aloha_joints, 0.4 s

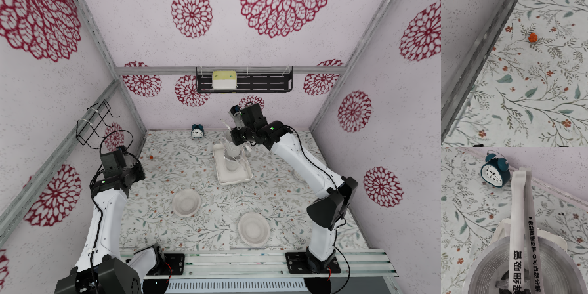R joints 34 113 119 -48 3 3, 450 -8 282, 65 36 -66, 50 -87 2, 9. L joints 21 68 56 -35 0 0, 314 426 195, 65 25 -72, 36 -93 0, 47. Camera -54 60 800, 64 -1 -77, -1 -100 0
[0.370, 1.187, 0.969, -0.602, -0.008, 0.004, 0.52, 0.598, 1.974, 2.085, -0.845, 0.059, 0.051, 0.10]

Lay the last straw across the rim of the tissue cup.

[0.370, 1.187, 0.969, -0.602, -0.008, 0.004, 0.51, 0.602, 1.970, 2.047, -0.780, 0.019, 0.029, 0.04]
